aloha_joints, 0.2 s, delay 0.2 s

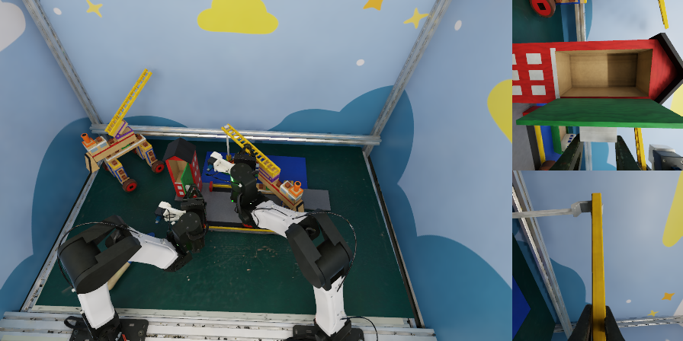R joints 39 112 72 43 42 -89, 496 -53 250, 100 -6 3, -3 -2 100, 10. L joints -46 106 37 69 -55 -90, 386 115 159, 98 18 0, 0 -1 100, 30. Camera -115 -76 901, 62 -1 -78, 3 -100 3
[-0.797, 1.852, 0.648, 1.204, -0.962, -1.566, 0.32, 0.689, 1.959, 1.250, 0.744, 0.733, -1.560, 0.11]

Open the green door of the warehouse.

[-0.820, 1.868, 0.684, 1.185, -0.980, -1.556, 0.31, 0.689, 1.959, 1.250, 0.744, 0.733, -1.560, 0.06]
